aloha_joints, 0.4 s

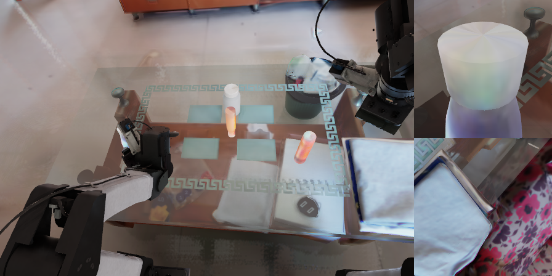R joints 2 89 103 -80 25 -55, 333 -292 295, 39 -41 -82, 65 -50 57, 80. L joints -7 87 30 18 -51 -24, 343 319 91, 58 71 -40, 73 -67 -14, 36. Camera -2 -1 700, 52 13 -84, 8 -99 -11
[-0.129, 1.523, 0.525, 0.305, -0.891, -0.419, 0.39, 0.026, 1.546, 1.800, -1.388, 0.439, -0.960, 0.87]

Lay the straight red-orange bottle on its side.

[-0.152, 1.405, 0.951, -0.553, -0.728, -0.898, 0.27, 0.026, 1.546, 1.800, -1.388, 0.439, -0.960, 0.88]
